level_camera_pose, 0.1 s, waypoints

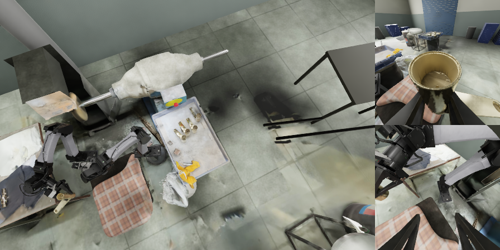R -605 1122 94, -81 57 14, 13 -6 99, 69. L -700 1153 -75, 80 24 -55, -57 0 -82, 38. Camera 1336, 1 95 30, 100 -1 0
R349781274419557514513494599069 L325788231580524445443500418038

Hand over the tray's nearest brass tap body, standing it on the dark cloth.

R347779287417553517514491599070 L317784223570518431432489428000
